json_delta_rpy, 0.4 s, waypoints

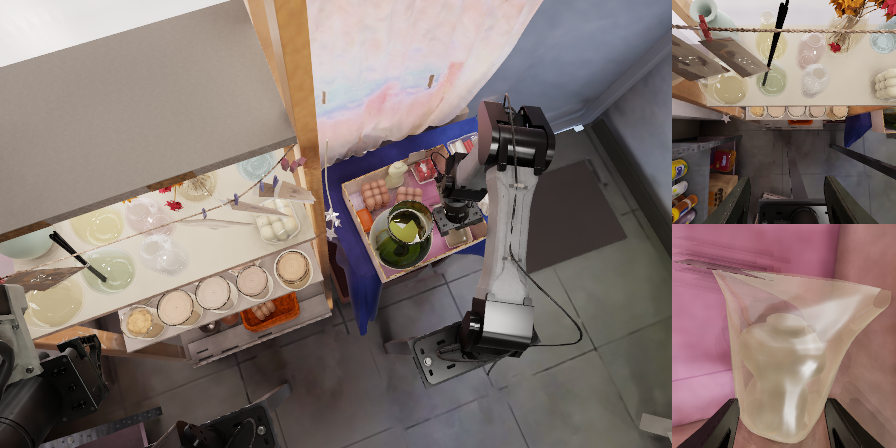R 248 -415 -317, -17 -22 -96, -3 -97 23, 61. L 171 270 255, 52 -1 -85, 0 -100 1, 54. Camera 70 -3 751, 26 -11 -96, -36 -93 1

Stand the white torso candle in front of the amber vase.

{"right": {"position": {"x": 0.7, "y": 0.5, "z": -14.3}, "rotation": {"roll": -0.7, "pitch": -0.3, "yaw": 0.4}}, "left": {"position": {"x": 0.0, "y": -0.2, "z": -0.2}, "rotation": {"roll": -0.1, "pitch": 0.0, "yaw": -0.1}, "grip": 0.59}}
